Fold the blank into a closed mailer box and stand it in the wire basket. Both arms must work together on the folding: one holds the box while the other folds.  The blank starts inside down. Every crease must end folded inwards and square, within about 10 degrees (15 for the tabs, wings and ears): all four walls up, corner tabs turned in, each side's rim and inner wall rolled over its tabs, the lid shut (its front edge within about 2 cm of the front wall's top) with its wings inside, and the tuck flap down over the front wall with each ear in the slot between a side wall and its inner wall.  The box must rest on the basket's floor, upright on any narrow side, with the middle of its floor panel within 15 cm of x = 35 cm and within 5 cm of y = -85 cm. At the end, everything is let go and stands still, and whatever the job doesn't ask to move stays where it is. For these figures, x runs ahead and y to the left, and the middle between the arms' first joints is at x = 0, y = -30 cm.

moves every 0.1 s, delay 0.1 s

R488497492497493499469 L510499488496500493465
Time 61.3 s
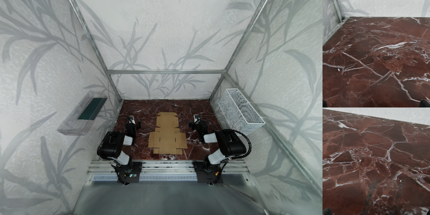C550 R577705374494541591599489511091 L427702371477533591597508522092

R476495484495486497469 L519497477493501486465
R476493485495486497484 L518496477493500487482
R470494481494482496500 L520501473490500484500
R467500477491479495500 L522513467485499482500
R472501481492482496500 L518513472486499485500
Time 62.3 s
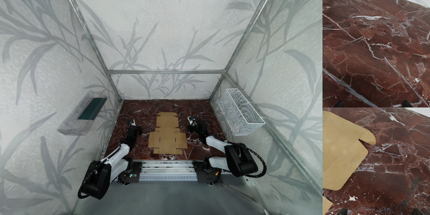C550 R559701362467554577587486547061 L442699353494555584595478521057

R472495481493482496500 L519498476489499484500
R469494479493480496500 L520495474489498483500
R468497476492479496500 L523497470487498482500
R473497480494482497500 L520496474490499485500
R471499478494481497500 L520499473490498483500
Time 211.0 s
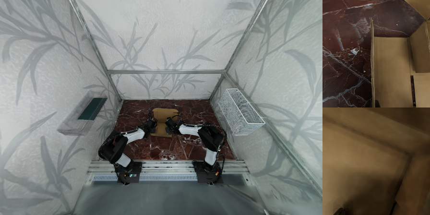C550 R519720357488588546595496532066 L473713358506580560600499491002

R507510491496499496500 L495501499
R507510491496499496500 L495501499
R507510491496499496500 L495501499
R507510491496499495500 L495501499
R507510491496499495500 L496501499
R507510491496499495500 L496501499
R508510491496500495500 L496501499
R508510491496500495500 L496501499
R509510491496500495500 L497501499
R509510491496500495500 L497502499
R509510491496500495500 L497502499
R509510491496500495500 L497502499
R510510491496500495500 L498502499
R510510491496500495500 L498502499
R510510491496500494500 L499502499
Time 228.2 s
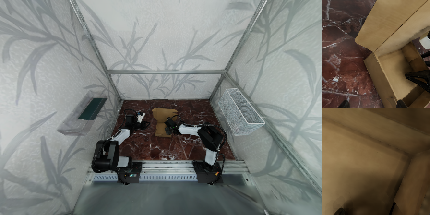C550 R517720357486588546595498533066 L466692361569550552572455448048

R510509492497500494500 L492491505505508496500
R510508492497500495500 L492492504504508496500
R511509492496500494500 L494493504503506497500
R511509492496500494500 L497494502503505498500
R511508492497500494500 L498496502502503499500
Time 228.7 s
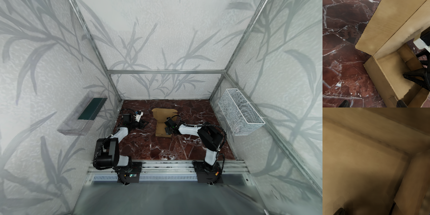C550 R517720357486588546595498533066 L464691361574546550568455442048

R510508492497500495500 L497497502
R511509492496500494500 L497497503
R511509492496500494500 L497497503
R511509492496500494500 L497498503
R510508492497500495500 L498499502
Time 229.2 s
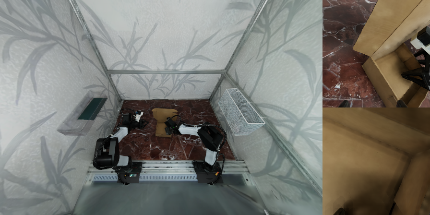C550 R517720357486588546595498533066 L464690362574545549567455441048

R511509492496500494500
R511509492496500494500
R511509492496500494500
R510509491496500494500
R510508492497500495500 L503498515497504496495
R511509492496500494500 L507497529494508492495
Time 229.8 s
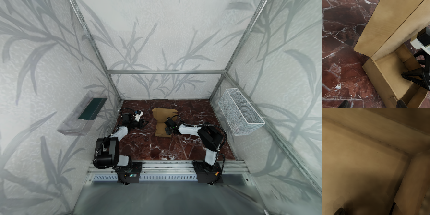C550 R517720357486588546595498533066 L464690365576544547564452440045

R511509492496500494500 L506497527494507492494
R511508492497500494500 L508497525493509490494
R511509492496500494500 L511496524492511488494
R511509492496500494500 L509497521493509490494
R511508492497500494500 L510498522492510490494
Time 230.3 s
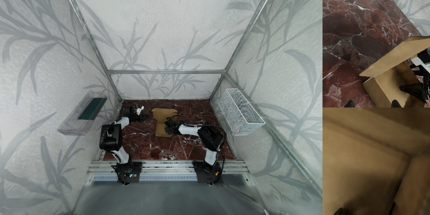C550 R517720357486588546595498533066 L466689379585539537553442438035

R511509491496500494500 L511496522490511488494
R511509492496500495500 L510497520492509490494
R511508492497500495500 L518500517493506493494
R510508492497500494500 L526502513494504496494
R510509492496500494500 L527501517496503497494
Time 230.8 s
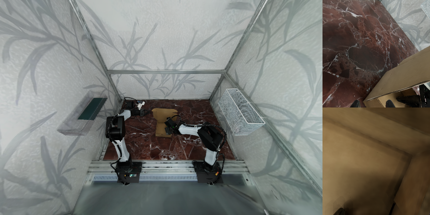C550 R517720357486588546595498533066 L470687389591532527542434438024

R511509492496500494500 L529501506497502498494
R511509492497500494500 L526502493497500499494
R511508492497500494500 L525502485498499500494
R511509492496500494500 L525502480498499500494
R512509492496500495500 L516494484501498501494
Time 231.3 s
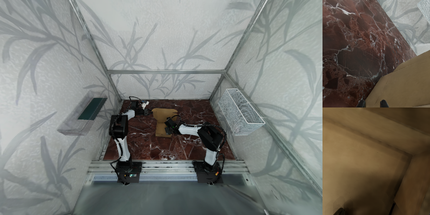C550 R517720357486588546595498533066 L479690387592532523539430440014

R511509492496500494500 L507490488503498501495
R510509492497500494500 L498491485502498501495
R510509492497500495500 L492494481501499501495
R511508492496500495500 L493496475
R511509492496500494500 L497498470
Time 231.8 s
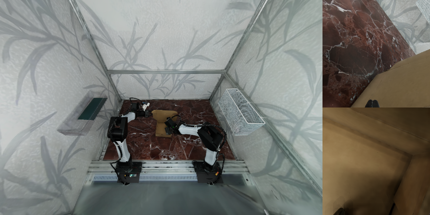C550 R517720357486588546595498533066 L478689381591532525541432439000

R510509491496500494500 L500498467
R510509492497500495500 L502497467
R511508492497500495500 L507495472
R511509492496500494500 L512495477
R511509492496500494500 L515495483
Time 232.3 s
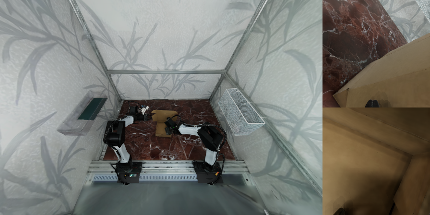C550 R517720357486588546595498533066 L478689372591532525541431440000

R510509492497500495500 L513496488
R511509492496500494500 L512497492
R510509492496500495500 L511498494
R511509492496500495500 L511498495
R510509492496500494500 L512498494
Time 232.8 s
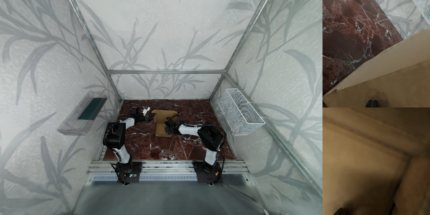C550 R517720357486588546595498533066 L483688370592531524539431439000

R510509491496500494500 L511498495
R510509491496500495500 L512498494
R511508492497500495500 L509498495
R511508492497500495500 L506498496
R511509492496500494500 L503498496
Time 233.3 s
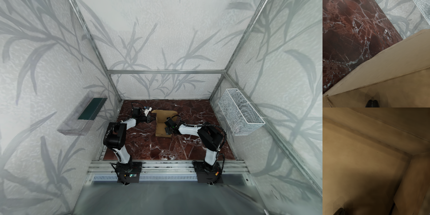C550 R517720357486588546595498533066 L485688369592532523539431439000

R511509492496500494500 L503498496
R510509492496500495500 L503498496
R510509492496500495500 L503498496
R510509491496500494500 L502498496
R510508492497500495500 L501499498
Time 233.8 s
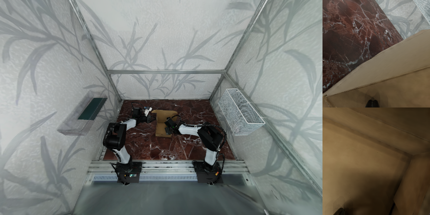C550 R517720357486588546595498533066 L486688368591532525541432439000

R511508492497500495500
R511509492496500494500
R511509492496500494500
R510508492496500495500 L489501500
R510508492497500495500 L477501500
R511509492496500494500 L471487502
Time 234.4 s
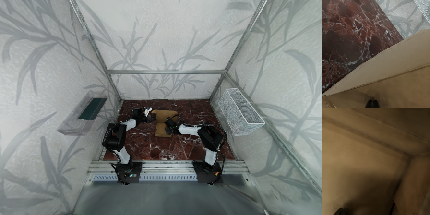C550 R517720357486588546595498533066 L485688368591533526541432439000

R511509492496500494500 L467472506
R511508492497500495500 L471455508501503498500
R511509492497500495500 L474449506502504498500
R510509492496500494500 L475453502499504498500
R510509492496500494500 L474457499497504498500
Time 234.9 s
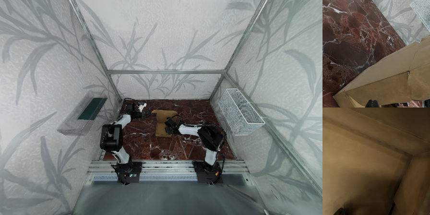C550 R517720357486588546595498533066 L472674374590533529544435438000

R510508492497500495500 L484471510496503497500
R511508492497500495500 L493485522495503497500
R511509492496500495500 L500502522493503497500
R511509492496500494500 L510510515492503497500
R510509491496500494500 L518507505494502497500
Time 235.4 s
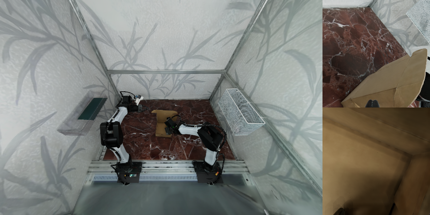C550 R517720357486588546595498533066 L469666382590533528543435438000

R510509492497500495500 L527502501497502497500
R511509492496500494500 L529502502498501498500
R511509492496500494500 L519503498
R511509492496500495500 L509498497
R511508492497500495500 L500496491
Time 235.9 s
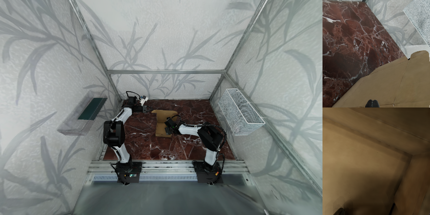C550 R517720357486588546595498533066 L479668380592532524540432439000

R510508492497500494500 L496495486
R510509492496500494500 L497496482
R511509492496500495500 L499498482
R511508492496500495500 L505499483
R510509492496500494500 L510500484
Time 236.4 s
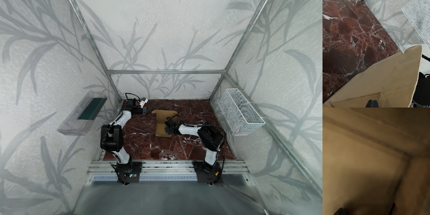C550 R517720357486588546595498533066 L479667374591532525541432439000

R510509491496500494500 L513499488
R510508492497500495500 L513498493
R511508492497500495500 L510498499
R511509492496500494500 L510499500
R511509492496500494500 L507499500
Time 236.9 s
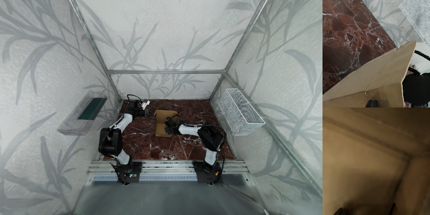C550 R517720357486588546595498533066 L484667370591532525541432439000

R510508492496500495500 L505499500
R510509491496500495500 L492498501
R511509492496500494500 L482498502
R511509492496500494500 L475498500
R510508492497500495500 L473496498
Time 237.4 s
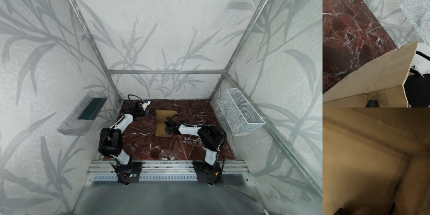C550 R517720357486588546595498533066 L480669370590533527543432441000

R510508492496500495500 L477493496
R510509492496500495500 L482491496501503498500
R511508492497500495500 L486490496502503498500
R510508492497500495500 L487491496501503498500
R510509491496500494500 L488491496501503498500
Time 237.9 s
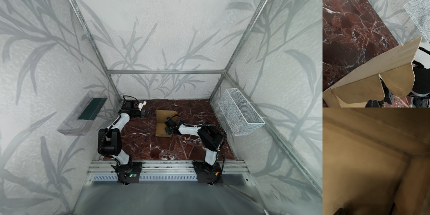C550 R517720357486588546595498533066 L475669369590534527543432441000

R510509491496500494500 L489491497501503498500
R511509492496500495500 L489492498501503498500
R511509492496500495500 L490493498501502498500
R511508492497500494500 L493494499500502497500
R510509492496500495500 L495495499500502497500
